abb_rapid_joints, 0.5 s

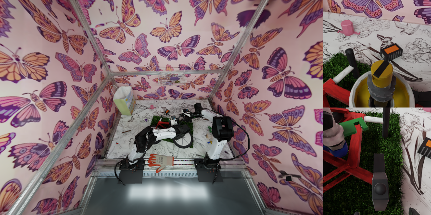R joints 5 111 73 -35 -55 -69, 383 -141 111, 11 84 -53, 99 -13 1, 44. L joints -65 120 86 -34 -69 -64, 328 -24 145, 90 27 -34, 28 -96 -1, 22. Camera -116 49 883, 64 1 -77, 0 -100 -2
T_ROB_R: MoveAbsJ [4.7,110.7,73.2,-35.2,-55.1,-69.4], vmax, fine, tool0;
T_ROB_R: g_MoveTo 44.4;
T_ROB_L: MoveAbsJ [-65.2,119.6,85.8,-33.6,-68.6,-64.4], vmax, fine, tool0;
T_ROB_L: g_MoveTo 22.0;

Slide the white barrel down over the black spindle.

T_ROB_R: MoveAbsJ [8.4,111.5,70.0,-24.7,-53.8,-62.2], vmax, fine, tool0;
T_ROB_L: MoveAbsJ [-65.3,119.4,85.1,-32.3,-68.9,-63.9], vmax, fine, tool0;
T_ROB_L: g_MoveTo 0.0;
